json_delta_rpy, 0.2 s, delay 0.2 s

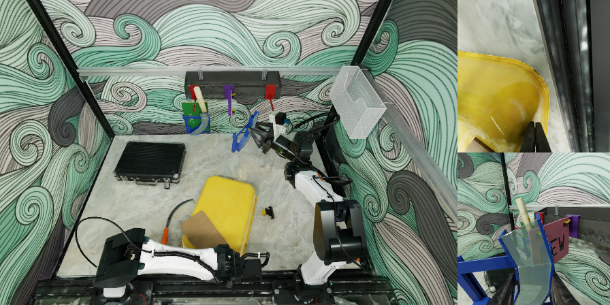R 457 -150 351, 61 78 14, 79 -61 -6, 34. L 80 -46 58, 36 -1 -93, -89 29 -35, 0. Camera -126 -55 908, 64 0 -77, -1 -100 0

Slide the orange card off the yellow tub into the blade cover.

{"right": {"grip": 0.00}, "left": {"position": {"x": 5.0, "y": -2.6, "z": 0.7}}}
